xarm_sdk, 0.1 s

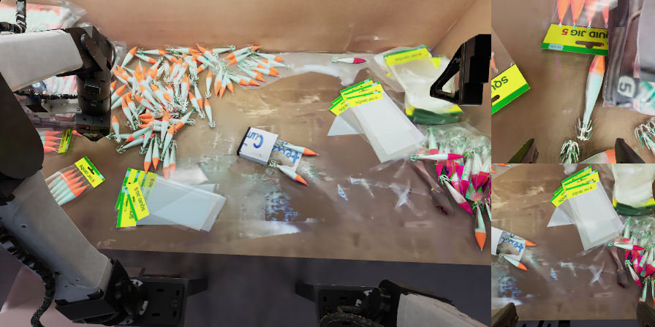R 273 -274 311, 45 -1 -89, 0 -100 1, 93. L 371 395 54, -7 50 -87, 97 22 5, 61. Camera 56 -1 549, 42 4 -91, 4 -100 -2
right.set_servo_cartesian([272.5, -273.9, 311.2, 179.6, -26.9, 0.0])
right.set_gripper_position(850)
left.set_servo_cartesian([370.9, 395.0, 54.3, 176.4, -29.8, 104.8])
left.set_gripper_position(557)

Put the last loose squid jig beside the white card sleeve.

right.set_servo_cartesian([272.4, -273.8, 311.2, 179.6, -26.9, 0.0])
left.set_servo_cartesian([365.3, 401.9, 29.0, 177.5, -29.7, 104.0])
left.set_gripper_position(561)
